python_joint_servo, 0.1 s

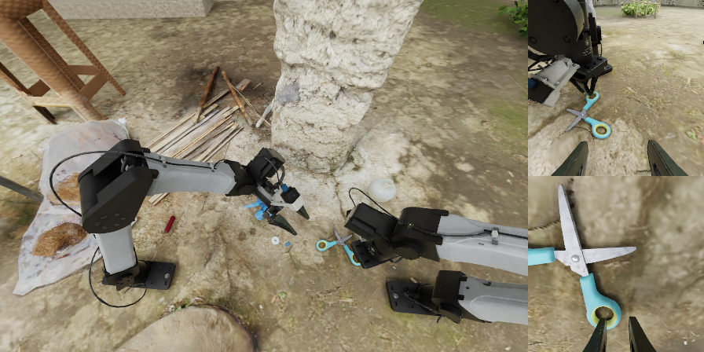R joints 59 76 36 -50 0 37, 95 -246 25, 0 0 -100, 37 -93 0, 21. L joints -53 119 73 -4 68 46, 145 -55 118, -60 -75 -28, -79 62 2, 55. Camera -24 8 622, 53 7 -84, 8 -100 -4
right.servo_j([1.021, 1.327, 0.623, -0.872, 0.004, 0.642])
right.gripper.move(0.021)
left.servo_j([-0.932, 2.074, 1.277, -0.062, 1.185, 0.798])
left.gripper.move(0.055)

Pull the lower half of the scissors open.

right.servo_j([1.021, 1.255, 0.756, -1.026, 0.004, 0.642])
right.gripper.move(0.022)
left.gripper.move(0.056)
